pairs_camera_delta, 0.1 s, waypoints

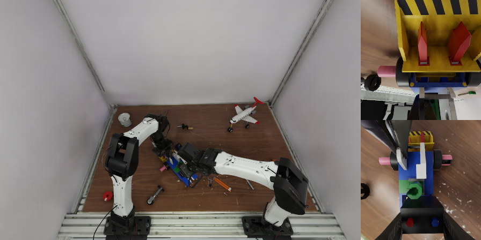R 32 227 814, -26 31 91, 76 -52 39, 54. L -60 204 878, 35 83 43, 75 -52 40, 6. Camera 879, -4 -64 -77

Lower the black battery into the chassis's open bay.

R: position x=+0 y=+4 z=+6 rotation rx=+0.3 ry=-0.3 rz=+0.0 grip=-11 | L: position x=+0 y=+0 z=+0 rotation rx=+0.4 ry=+0.0 rz=-0.1 grip=-6
